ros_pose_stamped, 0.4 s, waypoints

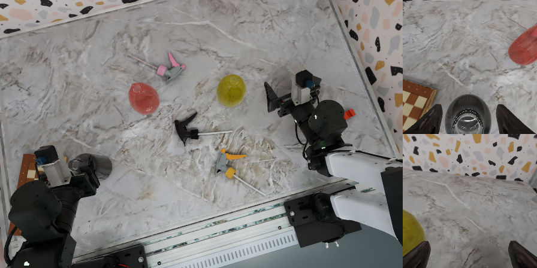R 357 -286 96, 96 8 -27, 10 -99 6, 92. L 280 282 139, 77 -6 -64, -7 -100 1, 61. Camera 155 0 764, 17 -4 -98, -27 -96 0
right_pose: {position: {x: 0.3570, y: -0.2861, z: 0.0962}, orientation: {x: -0.793, y: -0.060, z: -0.606, w: 0.005}}
right_gripper: {position: 0.0920}
left_pose: {position: {x: 0.2804, y: 0.2821, z: 0.1386}, orientation: {x: 0.905, y: -0.030, z: 0.423, w: 0.018}}
left_gripper: {position: 0.0613}

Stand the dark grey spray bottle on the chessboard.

left_pose: {position: {x: 0.2839, y: 0.2827, z: 0.1395}, orientation: {x: 0.900, y: -0.030, z: 0.435, w: 0.018}}
left_gripper: {position: 0.0600}
